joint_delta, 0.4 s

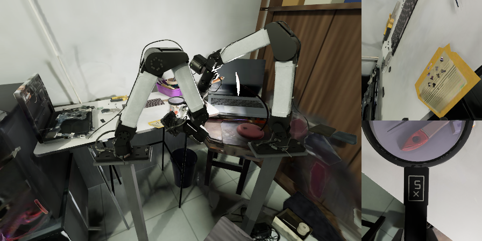R joints 48 101 72 -37 -3 -9, 272 0 213, 23 33 -91, 83 -55 1, 21. L joints -81 118 52 -70 -59 -75, 173 155 163, 79 51 -35, -6 -51 -86, 27. Camera -515 125 589, 85 -6 -52, -7 -100 0

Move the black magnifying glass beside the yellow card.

R529653688456464443490 L468615503444446473501
